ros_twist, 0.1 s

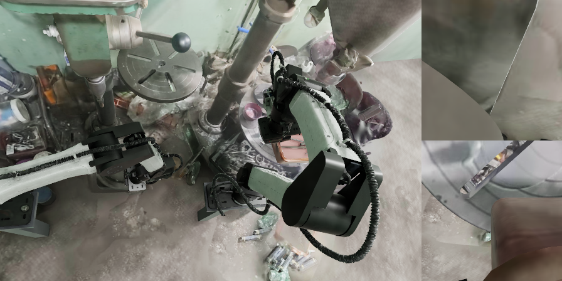R 135 -411 502, -6 -36 -93, 5 -93 35, 5. L 144 10 78, 7 40 -92, -99 -10 -11, 7. Camera -127 -9 1100, 38 -30 -88, -12 -95 27

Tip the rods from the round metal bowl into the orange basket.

right_twist: {linear: {x: -0.001, y: -0.021, z: -0.007}, angular: {x: 0.00, y: -0.01, z: 0.15}}
right_gripper: {position: 0.000}
left_twist: {linear: {x: 0.002, y: -0.013, z: -0.026}, angular: {x: 0.03, y: -0.04, z: -0.04}}
left_gripper: {position: 0.000}
